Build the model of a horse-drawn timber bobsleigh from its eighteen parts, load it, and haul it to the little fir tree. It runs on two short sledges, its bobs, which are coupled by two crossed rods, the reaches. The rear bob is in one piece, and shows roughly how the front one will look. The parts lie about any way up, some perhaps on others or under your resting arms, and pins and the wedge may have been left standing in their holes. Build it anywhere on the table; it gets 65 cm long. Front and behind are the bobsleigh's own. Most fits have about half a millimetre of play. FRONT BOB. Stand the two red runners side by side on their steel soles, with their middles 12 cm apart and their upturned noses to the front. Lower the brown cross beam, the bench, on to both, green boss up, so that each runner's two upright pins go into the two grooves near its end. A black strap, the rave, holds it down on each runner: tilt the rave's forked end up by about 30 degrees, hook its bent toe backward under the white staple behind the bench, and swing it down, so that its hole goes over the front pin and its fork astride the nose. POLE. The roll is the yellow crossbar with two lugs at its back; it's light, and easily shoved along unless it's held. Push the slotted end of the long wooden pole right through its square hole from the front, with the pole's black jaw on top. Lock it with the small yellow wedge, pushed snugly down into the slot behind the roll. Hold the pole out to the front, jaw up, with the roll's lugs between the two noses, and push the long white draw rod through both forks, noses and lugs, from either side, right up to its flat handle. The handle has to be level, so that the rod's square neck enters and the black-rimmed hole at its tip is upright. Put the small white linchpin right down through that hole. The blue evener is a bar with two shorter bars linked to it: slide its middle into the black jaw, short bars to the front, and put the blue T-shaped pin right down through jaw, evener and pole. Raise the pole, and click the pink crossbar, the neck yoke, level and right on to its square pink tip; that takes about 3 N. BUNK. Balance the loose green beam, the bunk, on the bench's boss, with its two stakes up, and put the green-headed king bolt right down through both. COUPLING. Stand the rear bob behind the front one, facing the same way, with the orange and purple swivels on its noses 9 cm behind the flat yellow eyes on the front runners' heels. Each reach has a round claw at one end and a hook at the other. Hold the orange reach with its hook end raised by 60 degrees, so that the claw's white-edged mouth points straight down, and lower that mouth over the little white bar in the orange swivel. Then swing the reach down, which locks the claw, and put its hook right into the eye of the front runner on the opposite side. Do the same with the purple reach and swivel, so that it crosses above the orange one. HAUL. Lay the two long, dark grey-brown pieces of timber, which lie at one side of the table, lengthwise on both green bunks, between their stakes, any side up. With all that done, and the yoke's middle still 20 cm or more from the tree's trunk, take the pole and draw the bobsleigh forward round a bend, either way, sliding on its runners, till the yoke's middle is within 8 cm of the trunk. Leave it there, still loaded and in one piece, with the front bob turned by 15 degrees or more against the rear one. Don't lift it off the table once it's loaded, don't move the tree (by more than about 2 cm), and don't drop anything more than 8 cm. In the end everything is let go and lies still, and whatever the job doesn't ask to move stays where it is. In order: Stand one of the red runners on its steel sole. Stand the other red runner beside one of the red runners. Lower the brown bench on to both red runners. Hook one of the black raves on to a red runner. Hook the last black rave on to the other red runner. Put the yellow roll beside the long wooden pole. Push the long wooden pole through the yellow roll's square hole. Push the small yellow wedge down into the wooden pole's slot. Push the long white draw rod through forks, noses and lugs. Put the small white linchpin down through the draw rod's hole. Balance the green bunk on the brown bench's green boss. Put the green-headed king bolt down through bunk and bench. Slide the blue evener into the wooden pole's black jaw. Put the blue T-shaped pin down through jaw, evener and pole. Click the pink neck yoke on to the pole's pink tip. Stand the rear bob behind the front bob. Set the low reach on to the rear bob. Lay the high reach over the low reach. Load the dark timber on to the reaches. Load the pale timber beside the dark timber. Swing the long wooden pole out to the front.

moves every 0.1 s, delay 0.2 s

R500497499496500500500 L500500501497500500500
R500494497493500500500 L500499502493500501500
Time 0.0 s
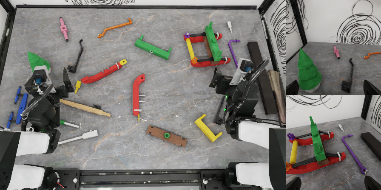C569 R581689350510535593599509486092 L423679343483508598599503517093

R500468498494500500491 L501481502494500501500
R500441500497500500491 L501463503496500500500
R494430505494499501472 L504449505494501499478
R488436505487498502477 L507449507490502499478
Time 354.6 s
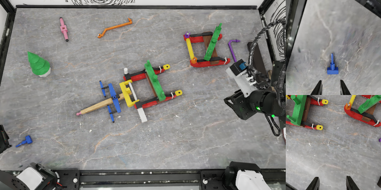C569 R568663313472586542585501553039 L391698283503600502452500587025

R500498502 L501506504
L502505502500499497500
L504505501499500496500
L505505500499500496500
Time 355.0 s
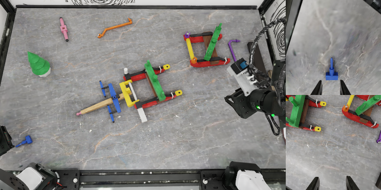C569 R569662314473586544585500552039 L391701284503600503449499586025

L504504500499500497500
L503502500
L502502500
L502502500
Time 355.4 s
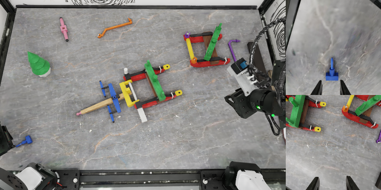C569 R569662315473585544585500552039 L391702284505600503449500586025

hold
hold
hold
hold
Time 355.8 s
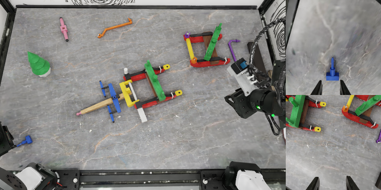C569 R569662315473585544585500552039 L392702284506600502449501586025

L499508502501500502500
L497517505501501503500
L498524504
L497525504
L497521503
L496516503501499502500
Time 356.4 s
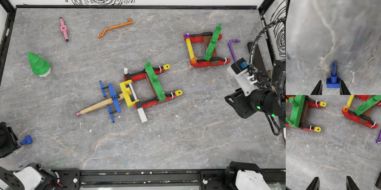C569 R569662315473585544585500552039 L393708284507600502450502587025

L495509504
L494504504
L496501502501500502494
L497500501500500502495
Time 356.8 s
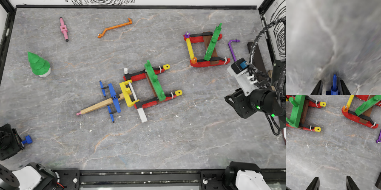C569 R569662315473585544585500552039 L394713284506600502450502586025

L498500500
hold
hold
hold
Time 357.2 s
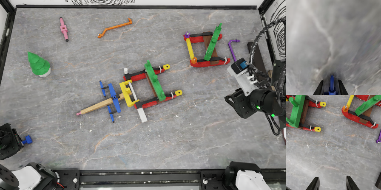C569 R569662315473585544585500552039 L393713285506600503450501586020

L499500500500500501495
L499500500500500501495
hold
hold
hold
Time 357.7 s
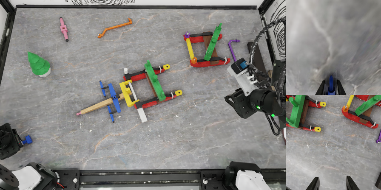C569 R569662315473585544585500552039 L393713285505600503449500586016

hold
L499500499500500500485
L499500499500500500485
hold
hold
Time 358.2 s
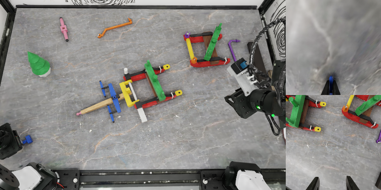C569 R569662314473585544585500552039 L393713285505600503449500586004

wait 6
R493497504501492497500 L505488500500501498497
R486494507502484494500 L509476500501502496497
R471489514503470491500 L526470514505513488497
R461487520504461489500 L540468530510523481497
R450488521505454487495 L560473539513532472497
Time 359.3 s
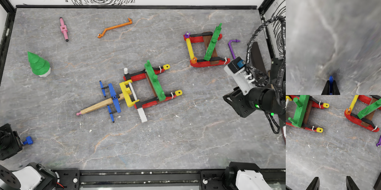C569 R566660316471585543580497559039 L394711284507600502450502587004

R443489519507450487495 L575477538513536466497
R437492514508448487493 L584476533513536461497
R434495510508447487495 L587471530513535459497
R431500504509447488500 L590465525513533457497
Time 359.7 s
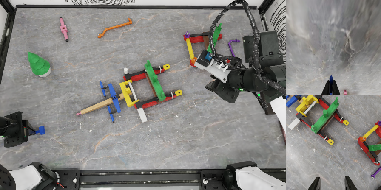C569 R549655323462587532544486589034 L410705295531595505481501598004

R429503499509446488500 L592459521513531455497
R427508490510446489500 L592455515511528454497
R424510485511446490500 L590452510508525454497
R424515476511447491500 L580454506505519458497
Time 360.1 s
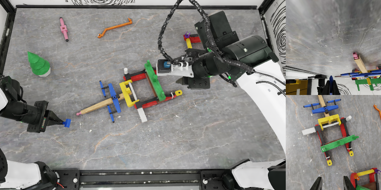C569 R524653325457588518489475596031 L436699302564577494519491598004

R424517471511447492500 L570456503503514461497
R427521464510449493500 L554462502500508469497
R430523459510450494500 L542467502499505475497
R441525459509457495500 L526474504498501483497
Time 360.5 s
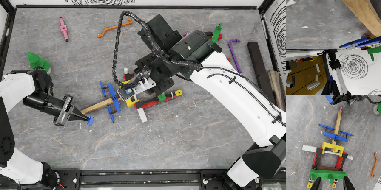C569 R497655318456590503439467572031 L459691303583551477539476589004

R450525462508464496500 L515479505498498488497
R469528474505476496500 L508483504497497491497
R483530485502486495500 L507485504497497493497
R494524495501493496500 L506486504497497494497
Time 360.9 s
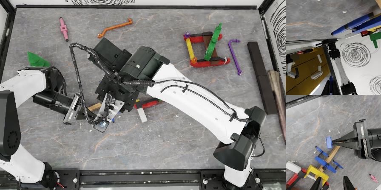C569 R475660304459591492414464536031 L466687303588540473540470586004

R499519500501497496500 L506487504497497494497
R501517501500498496500 L504489504497498495497
R502516501500498496500 L503493502498498497497
R502516500499499496500 L502496501
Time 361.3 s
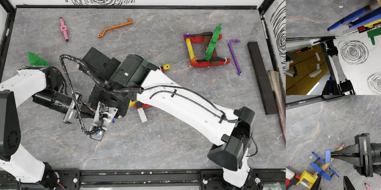C569 R472663302459591491411463528031 L466685303589537474538469587004

R502516500499499496500
R502515500499499496500
R502510500499499497500
R501505500
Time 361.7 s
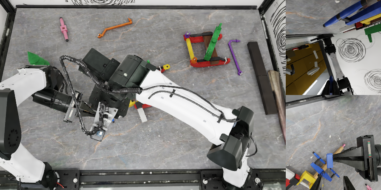C569 R472665302461592491411465528031 L467684304591534475536469588004

hold
hold
hold
hold
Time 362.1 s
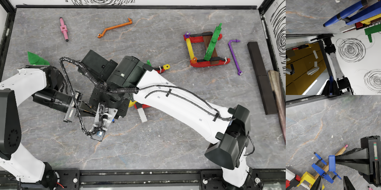C569 R472667302463592490410466527031 L467683304591534475536470589004

hold
L499502499
L500502499
L500502499
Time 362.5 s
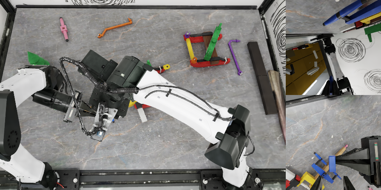C569 R472667302463592490410466527031 L467683304591534475535470589004

hold
hold
hold
hold
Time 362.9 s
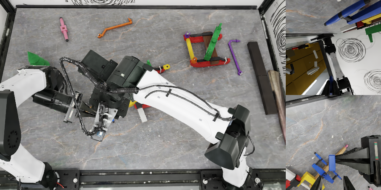C569 R472667302463592490410467527031 L467683303591534475536470589004

R496507500500500502500
R491515499500499503500
R489520499
R486518499501499504500
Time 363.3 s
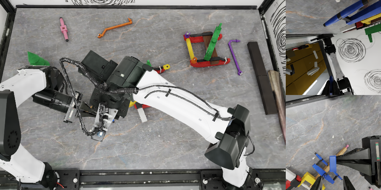C569 R473669302464593489409468527031 L467683304591534475536470588004

R485513498501499504500
R486512496500499503500
R488508497
R492506498
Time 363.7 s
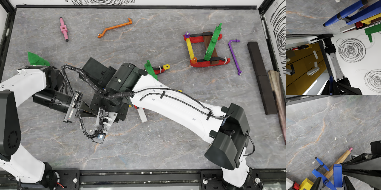C569 R471675301464593489409468526031 L467683304591534475536470588004

R494503499500501502495
R495502499500501502495
R495501499
R495499498
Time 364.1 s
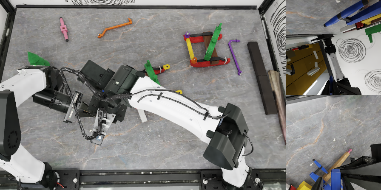C569 R470677301464592489409467526028 L467684304591534475536470588004

R496498498
R497499498
R499498499500500501495
R500498500500500501495
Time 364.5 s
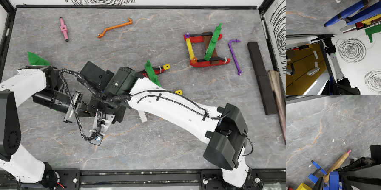C569 R469677301463592489410466526027 L467684304590535475536470588004

hold
R500498500
R500497500
R500497500
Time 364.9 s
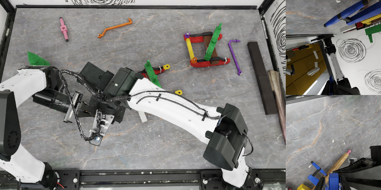C569 R469678301462592489410466526022 L467684304590535475536470588004

R500497500
R500497500
R500497500500500500484
R500497500500500500484
R500497500500500500494
R501498500
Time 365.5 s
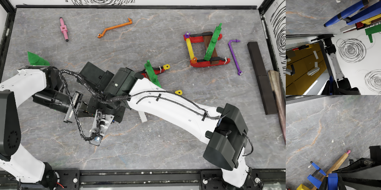C569 R469678301462592489410466526012 L467684304590535475536470588004

R501498500
R501498500
R500497500
R500497501
R500497501
R500498501
hold
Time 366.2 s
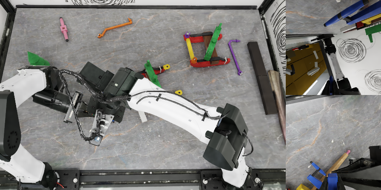C569 R469677301462592489410466526011 L467683304590535475536470588004

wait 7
L499501500500501500514
L499501500500501500512
L500501500500501500509
hold
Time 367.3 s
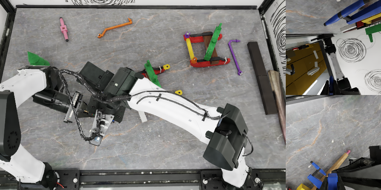C569 R469677301462592489410466526011 L467683303590535475536470588011

R500502499
R500502499
R501502499
R501502500 L500498501
